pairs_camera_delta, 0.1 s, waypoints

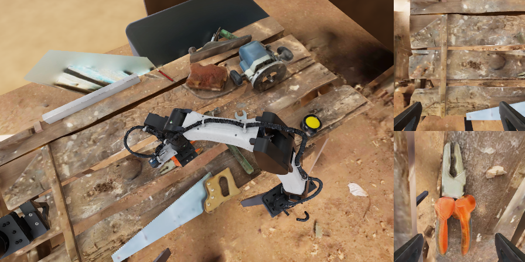R -66 79 752, -7 41 91, -63 -72 28, 86. L -373 187 425, -24 -7 97, 87 -45 19, 94. Camera 784, 0 -38 -92

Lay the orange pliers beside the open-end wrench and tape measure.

R: position x=+8 y=-1 z=-3 rotation rx=+2.0 ry=+3.0 rz=-1.3 grip=-1
